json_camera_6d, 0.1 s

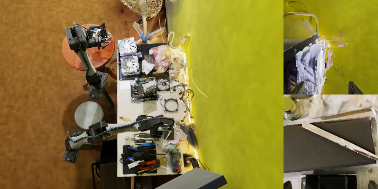R 131 228 1210, 54 33 77, -16 94 -29, 91. L -238 -391 1323, 97 -22 14, 6 -31 -95, 53. Camera 1255, 0 -29 -96
{"right": {"position": [0.131, 0.228, 1.210], "rotation": [0.825, -0.031, -0.565, -0.161, 0.945, -0.286], "gripper": 0.091}, "left": {"position": [-0.238, -0.391, 1.323], "rotation": [-0.254, -0.923, 0.290, 0.062, -0.314, -0.947], "gripper": 0.053}}

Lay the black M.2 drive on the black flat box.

{"right": {"position": [0.130, 0.231, 1.222], "rotation": [0.826, -0.026, -0.564, -0.162, 0.946, -0.280], "gripper": 0.092}, "left": {"position": [-0.238, -0.391, 1.323], "rotation": [-0.253, -0.923, 0.291, 0.062, -0.316, -0.947], "gripper": 0.054}}
